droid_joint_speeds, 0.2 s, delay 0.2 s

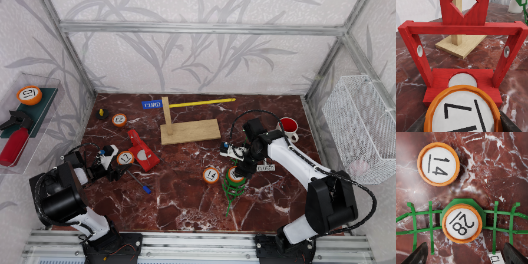R joints 22 89 63 -53 -13 -49, 274 -155 106, 10 29 -95, 95 -31 1, 83. L joints 32 92 30 1 67 59, 305 313 77, 64 -69 -35, -73 -68 0, 68. Camera -146 6 945, 57 0 -82, 2 -100 1

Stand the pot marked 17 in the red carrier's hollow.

[0.00, 0.00, 0.00, 0.00, 0.00, 0.00, 0.13, -0.45, 0.14, -0.15, 0.99, -0.24, -0.79, 0.40]
